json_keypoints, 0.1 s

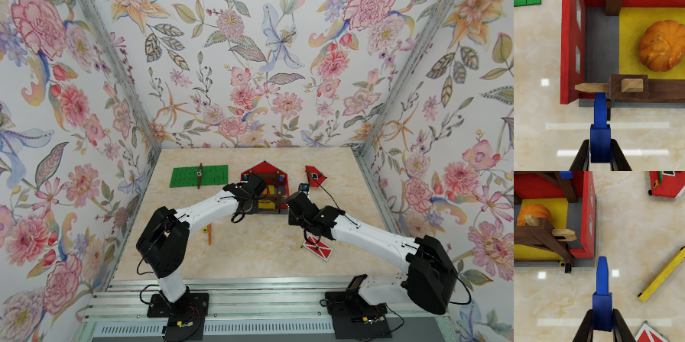R 290 -124 130, 64 3 -77, -2 -100 -6, 16. L 332 80 104, 45 0 -89, -1 -100 -1, 15. Camera -130 47 872, 65 -2 -76, -1 -100 1
{"right": {"points": [212.6, -127.7, 221.6, 289.9, -106.2, 130.7, 289.2, -141.7, 128.6]}, "left": {"points": [277.4, 80.5, 211.1, 331.7, 62.9, 104.1, 332.1, 97.9, 104.3]}}

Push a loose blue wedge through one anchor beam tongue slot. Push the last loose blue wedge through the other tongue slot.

{"right": {"points": [212.8, -127.7, 221.7, 289.8, -114.0, 130.2, 289.4, -134.0, 129.0]}, "left": {"points": [285.7, 83.8, 215.2, 330.0, 73.5, 103.7, 330.7, 93.5, 103.9]}}
